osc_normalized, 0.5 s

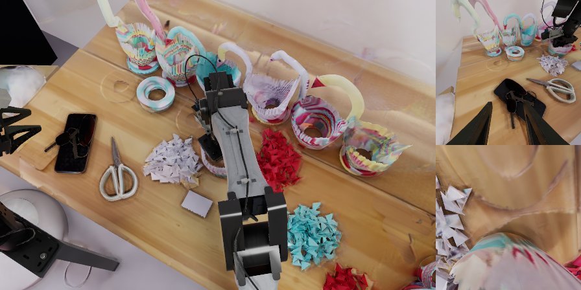R 407 1 14, 3 2 -100, 90 -44 2, 6. L 224 395 125, 81 -37 -46, -41 -91 1, 50. Camera 112 -144 778, 36 20 -91, 48 -88 0

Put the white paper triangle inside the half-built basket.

[-0.004, 0.003, 0.002, 0.000, 0.000, 0.000, 1.00, 0.000, 0.000, 0.000, 0.000, 0.000, 0.000, -0.09]
